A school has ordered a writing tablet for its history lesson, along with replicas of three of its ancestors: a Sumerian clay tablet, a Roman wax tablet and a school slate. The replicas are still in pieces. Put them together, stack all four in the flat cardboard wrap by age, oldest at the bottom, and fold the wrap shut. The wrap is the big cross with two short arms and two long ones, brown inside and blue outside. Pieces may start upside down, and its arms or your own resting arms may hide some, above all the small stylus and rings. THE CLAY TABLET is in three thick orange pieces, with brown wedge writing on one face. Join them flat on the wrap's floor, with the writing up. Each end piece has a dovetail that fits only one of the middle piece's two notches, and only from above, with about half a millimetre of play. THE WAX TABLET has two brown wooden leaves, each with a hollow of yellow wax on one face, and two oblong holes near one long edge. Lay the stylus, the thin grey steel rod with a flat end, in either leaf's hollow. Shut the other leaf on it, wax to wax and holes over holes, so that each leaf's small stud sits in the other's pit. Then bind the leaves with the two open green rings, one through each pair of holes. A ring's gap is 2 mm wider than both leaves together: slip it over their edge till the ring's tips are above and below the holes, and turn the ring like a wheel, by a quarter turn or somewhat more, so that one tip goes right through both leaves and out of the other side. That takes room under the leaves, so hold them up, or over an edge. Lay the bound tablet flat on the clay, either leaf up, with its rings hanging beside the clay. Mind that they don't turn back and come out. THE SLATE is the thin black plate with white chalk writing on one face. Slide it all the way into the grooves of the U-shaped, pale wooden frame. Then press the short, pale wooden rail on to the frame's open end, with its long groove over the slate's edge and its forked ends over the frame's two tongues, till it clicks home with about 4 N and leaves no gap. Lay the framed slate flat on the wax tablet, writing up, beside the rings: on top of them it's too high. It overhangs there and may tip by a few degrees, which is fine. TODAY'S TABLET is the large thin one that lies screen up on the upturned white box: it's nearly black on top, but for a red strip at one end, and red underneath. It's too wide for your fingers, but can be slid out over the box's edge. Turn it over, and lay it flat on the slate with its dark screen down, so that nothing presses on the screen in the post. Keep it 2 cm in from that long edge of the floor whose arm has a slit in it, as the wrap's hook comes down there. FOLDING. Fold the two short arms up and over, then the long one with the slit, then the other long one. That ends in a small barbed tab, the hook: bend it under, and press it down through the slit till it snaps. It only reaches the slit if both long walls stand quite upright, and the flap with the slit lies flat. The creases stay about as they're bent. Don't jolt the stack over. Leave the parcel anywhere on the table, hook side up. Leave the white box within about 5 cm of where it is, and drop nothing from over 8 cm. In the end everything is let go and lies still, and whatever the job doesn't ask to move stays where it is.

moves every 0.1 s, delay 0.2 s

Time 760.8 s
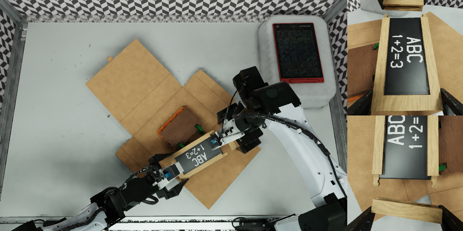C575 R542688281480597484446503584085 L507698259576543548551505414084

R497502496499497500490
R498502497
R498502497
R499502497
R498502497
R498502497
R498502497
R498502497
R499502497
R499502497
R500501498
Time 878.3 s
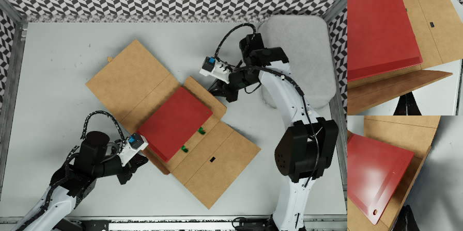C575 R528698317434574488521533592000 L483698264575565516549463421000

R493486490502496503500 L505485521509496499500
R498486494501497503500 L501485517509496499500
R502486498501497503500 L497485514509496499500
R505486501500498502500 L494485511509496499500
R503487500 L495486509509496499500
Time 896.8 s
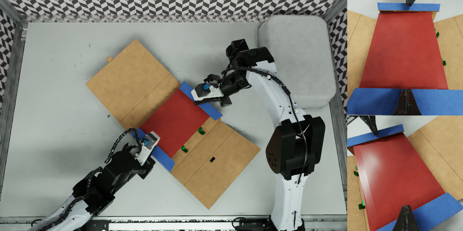C575 R519692308427562472462498593000 L488692276554559560575498434000

R527460472498508489500 L465491519493488505500
R531476468496509486500 L462502516490488506500
R532488467495510485500 L463498516491488505500
R533494467495510485500 L464493517493487504500
R533496467497511485500 L478494510495492502500
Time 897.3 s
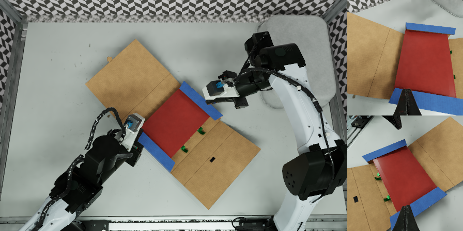C575 R527674300429568480472500596000 L475681286541563566585499448000

R533497467498511486500 L490497504497496501500
R532499467499511486500
R531503469499510487500 L501498501
R530508468499510487500 L502495502
R530511468499510488500 L502495503
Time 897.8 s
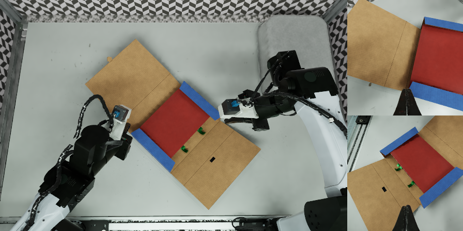C575 R539670285436576486486506599000 L469681287535568565589499454000

R529514468499510489500 L502494503
R528516468500510490500 L502494504
R526519468499510490500 L502494504
R524523469499509491500 L502494504
R522525471499509493500 L502494504
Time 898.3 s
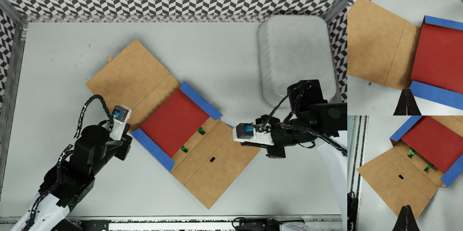C575 R550673270442581492501510599000 L469681287535568565589499454000

R521528471498508494500 L502494504
R518531472498508496500 L502494503
R515534474498507498500 L502493503
R513536475499506500500 L502494503
R509539480500506505500 L502495502
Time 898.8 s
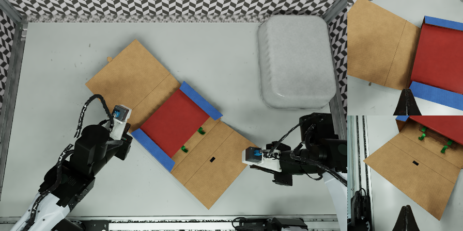C575 R557682256444583495514515598000 L469681287535568565589499454000

R505541484501507509500 L501496502
R501535490503505510500 L501497502
R498532498506506513500 L501497502
R497527505509506515500 L501497502
R497522506508505513500 L501497502
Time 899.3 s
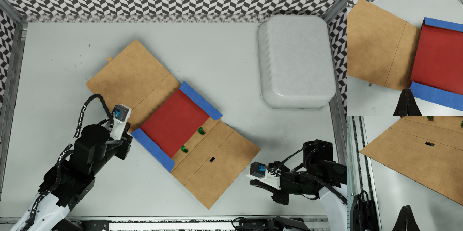C575 R559697247436577499525522594000 L470681288535567565589499454000

R497518509508505512500 L501497502
R497516510509505510500 L501496502
R498516509508506510500 L501497502
R498513506507504508500 L501497502
R499510507507504506500 L501497501
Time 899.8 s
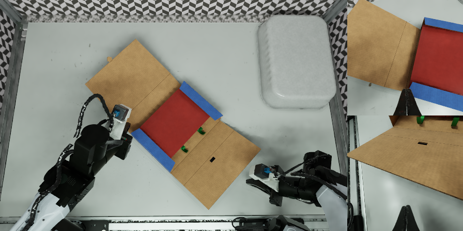C575 R558705248425565511532523592000 L470680288535567565589498454000

R499509506506505506500 L501497501
R499510504505505506500 L501498501
R499511504504506506500 L501498501
R499511504505506506500 L501498501
R499508503504504504500 L501498501
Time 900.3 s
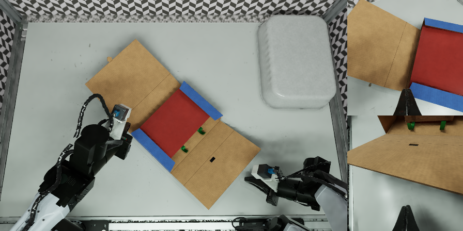C575 R558708250421557520539522590000 L470680288535567565589498454000

R500505502503502503500 L501498501
R499503501 L500498501
R499503499
R498503498
R498503497
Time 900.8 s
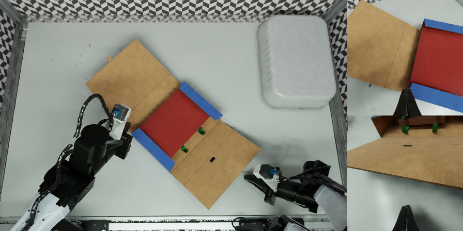C575 R559709252420554526542520589000 L470680288535567566589498454000

R498503497
R498503496
R498503497
R498503496
R498503496
R498503496
R498503496
R498503496
R498503497
